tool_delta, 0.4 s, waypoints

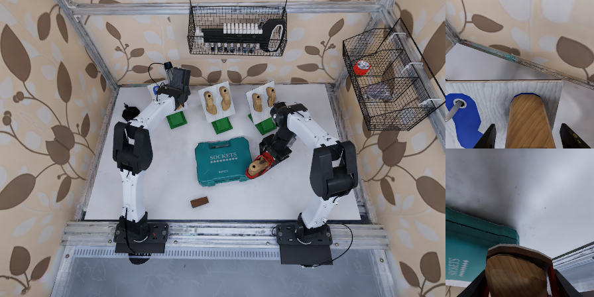R 159 836 388, -28 93 -23, 62 -1 -79, 61. L -232 771 710, -32 59 74, 92 1 39, 62. Camera 947, -2 88 47, 100 2 0

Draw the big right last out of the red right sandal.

R500500500500500500459 L494498441501500502501
